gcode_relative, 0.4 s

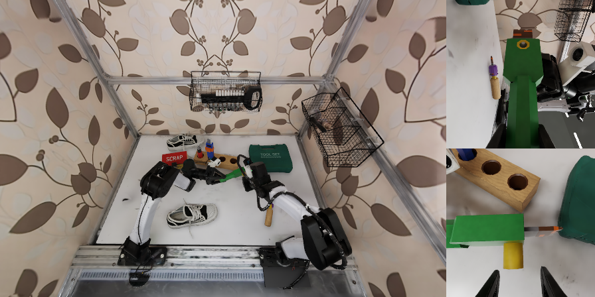R 335 -169 109, 63 25 -73, 37 -93 1, 42. L 338 -46 108, -22 -97 4, -2 4 100, 28. Camera -123 -57 912, 63 1 -77, 1 -100 -1

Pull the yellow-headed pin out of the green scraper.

T1 G91 G1 X0.8 Y0.3 Z-2.4 A-0.2 B0.3 C0.0 S40.9
T2 G91 G1 X0.1 Y0.4 Z-0.2 A0.0 B0.0 C-0.5 S0.0
